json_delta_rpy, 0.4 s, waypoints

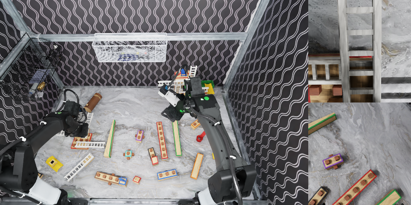R 360 -159 280, 41 56 -72, 81 -58 2, 70. L 337 282 88, 25 -1 -97, -4 -100 0, 31. Camera -101 -108 914, 62 1 -79, 1 -100 -1

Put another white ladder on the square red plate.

{"right": {"position": {"x": 0.1, "y": 0.5, "z": 0.9}, "rotation": {"roll": 0.2, "pitch": 0.2, "yaw": -0.1}}, "left": {"position": {"x": -2.7, "y": -0.8, "z": -10.2}, "rotation": {"roll": 0.4, "pitch": 0.4, "yaw": 0.5}, "grip": 0.00}}
